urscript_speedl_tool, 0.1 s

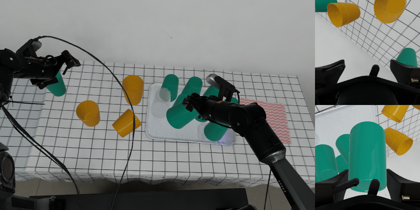R 165 603 308, -31 80 52, -87 -46 19, 63. L -263 609 425, 33 79 51, -79 53 -31, 99. Camera 838, 7 89 45, 100 -8 0

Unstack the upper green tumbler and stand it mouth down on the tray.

speedl(in_tool([0.013, -0.064, 0.009, 0.47, -0.15, -0.54]), a=5) # right
rq_move(198) # right
speedl(in_tool([-0.068, 0.106, 0.040, -0.47, -0.22, 0.35]), a=5) # left
rq_move(0) # left
